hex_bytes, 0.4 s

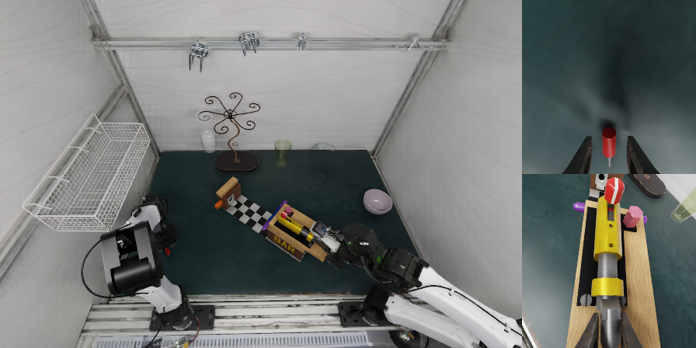R 202 708 318, -46 67 58, 57 -27 77, 19. L -353 861 360, -12 99 -5, 83 13 54, 31. Camera 887, 1 76 65, 100 -1 0

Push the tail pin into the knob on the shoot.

800800800800800800DA77FA8018098007F7802FFF
